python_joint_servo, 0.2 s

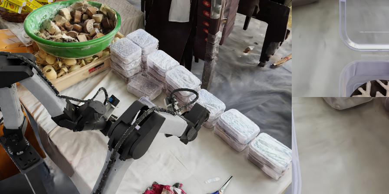R joints 2 125 81 -13 -51 -51, 482 -82 57, 31 79 -52, 93 -36 1, 21. L joints -39 97 30 28 -31 -21, 344 63 40, 84 -2 -54, -4 -100 -2, 33. Camera -118 -596 917, 50 53 -68, 73 -68 0
right.servo_j([0.037, 2.188, 1.419, -0.226, -0.899, -0.883])
right.gripper.move(0.021)
left.servo_j([-0.682, 1.696, 0.527, 0.488, -0.535, -0.369])
left.gripper.move(0.033)

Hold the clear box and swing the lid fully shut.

right.servo_j([0.065, 2.200, 1.394, -0.173, -0.856, -0.839])
right.gripper.move(0.012)
left.servo_j([-0.668, 1.728, 0.554, 0.515, -0.520, -0.348])
left.gripper.move(0.032)
